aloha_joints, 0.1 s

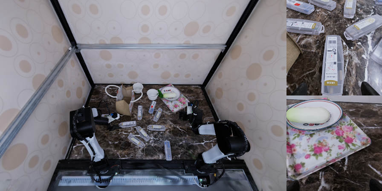R joints 2 91 24 37 0 -1, 386 -283 70, 87 5 -50, 6 -100 1, 95. L joints 16 109 54 -49 58 106, 287 243 56, 13 -85 -51, -99 -15 -1, 71. Camera -132 73 892, 64 -1 -77, -1 -100 1
[0.272, 1.898, 0.936, -0.851, 1.021, 1.856, 0.75, 0.042, 1.580, 0.423, 0.639, 0.004, -0.013, 1.00]

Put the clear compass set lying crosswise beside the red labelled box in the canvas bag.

[0.243, 1.958, 0.936, -0.782, 1.036, 1.820, 0.74, 0.042, 1.580, 0.423, 0.639, 0.004, -0.013, 1.00]
